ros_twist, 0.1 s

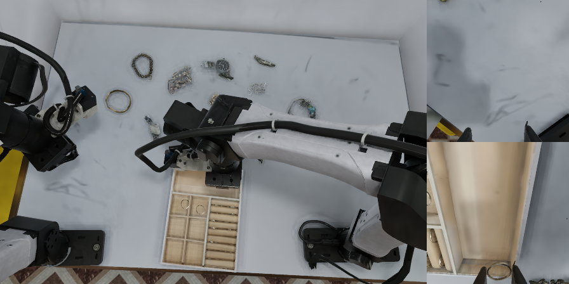R 147 -44 56, -4 -7 -100, 100 -9 -3, 19. L 180 265 132, 11 -11 -99, -71 -70 0, 40. Camera -1 2 702, 32 -3 -95, -1 -100 3

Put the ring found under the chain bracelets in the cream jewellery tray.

right_twist: {linear: {x: -0.127, y: 0.057, z: 0.001}, angular: {x: -0.03, y: -0.01, z: 0.00}}
right_gripper: {position: 0.005}
left_twist: {linear: {x: 0.000, y: 0.000, z: 0.000}, angular: {x: 0.00, y: 0.00, z: 0.00}}
left_gripper: {position: 0.040}
